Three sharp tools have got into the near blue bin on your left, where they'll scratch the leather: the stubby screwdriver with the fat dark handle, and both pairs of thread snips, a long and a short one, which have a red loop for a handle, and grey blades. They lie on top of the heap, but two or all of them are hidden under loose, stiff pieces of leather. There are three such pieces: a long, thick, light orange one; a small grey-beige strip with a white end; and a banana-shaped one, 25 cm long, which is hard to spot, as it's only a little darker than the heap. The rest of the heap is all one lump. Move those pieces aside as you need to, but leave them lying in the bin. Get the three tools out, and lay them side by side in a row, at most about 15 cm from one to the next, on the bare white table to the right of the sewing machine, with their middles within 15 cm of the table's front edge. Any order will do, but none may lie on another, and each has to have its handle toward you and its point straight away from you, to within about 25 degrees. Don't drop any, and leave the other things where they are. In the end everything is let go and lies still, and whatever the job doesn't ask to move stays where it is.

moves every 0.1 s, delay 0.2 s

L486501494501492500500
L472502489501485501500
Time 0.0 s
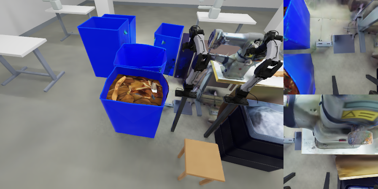C548 R747659507507587548598502482092 L613662531513588546598497478092

L473500489502486501500
L469495487504483501500
L466494485505480501500
L471495488504483501500
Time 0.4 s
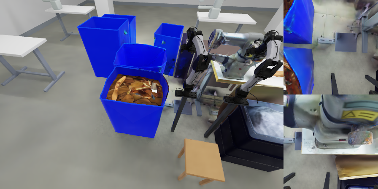C548 R747659507507587548598502482092 L606664528508588546599497489092

L469495487504481502500
L466496486505480502500
L457497482505475503500
L454495480505474503500
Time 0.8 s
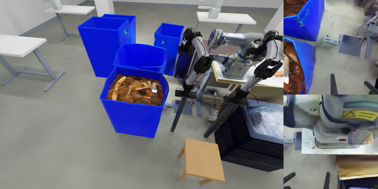C548 R747659507507587548598502482092 L597664525498588547600497508092

L455493481505474503500
L456494481504474503500
L457495481504474503500
L457495480504474504500
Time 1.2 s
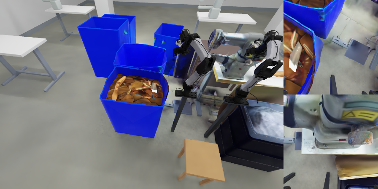C548 R747659507507587548598502482092 L582665518484587546594499535092

L456494479504474504500
L456493478504474504500
L469492485504482504500
L469493485503482504500
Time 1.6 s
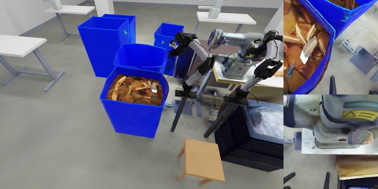C548 R747659507507587548598502482092 L569665512471586541581499558092

L465494484503480503500
L470494486503483503500
L466495486502481503500
L463493485503480504500
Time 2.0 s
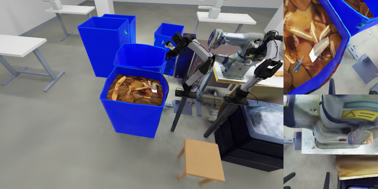C548 R747659507507587548598502482092 L560665506463586536569499572092

L468493487502482504500
L465491486503481505500
L462489485503480505500
L466488486503482505500
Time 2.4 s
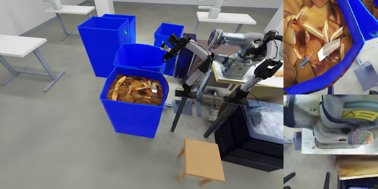C548 R747659507507587548598502482092 L553666503459586530558499582092

L465488486503482506500
L468489487503483506500
L467488486503482506500
L474489490503486506500
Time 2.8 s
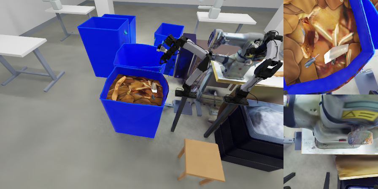C548 R747659507507587548598502482092 L544666498454586523543499590092

L477489492503488506500
L479488492502489506500
L478489491502489505500
L479489492502490505500
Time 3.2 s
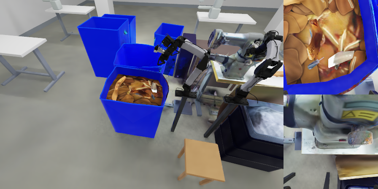C548 R747659507507587548598502482092 L539666496450585519533499594092

L481489492502490505500
L483489493502491505500
L483489493502491505500
L482489493501491505500
